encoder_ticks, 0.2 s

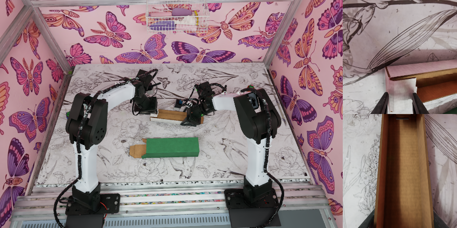R joints 20 118 68 -17 -34 -54, 374 -67 14, 11 63 -76, 99 -16 1, 54. L joints -25 121 90 -45 13 -19, 395 79 47, 11 -31 -94, -15 -94 30, 31. Camera -156 9 877, 54 -2 -84, -4 -100 0
2280,3385,2823,1858,1667,1435,54,1766,3422,3068,1536,2197,1833,31

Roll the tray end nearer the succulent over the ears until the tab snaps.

2296,3391,2822,1859,1660,1415,50,1708,3464,3121,1469,2038,1799,28
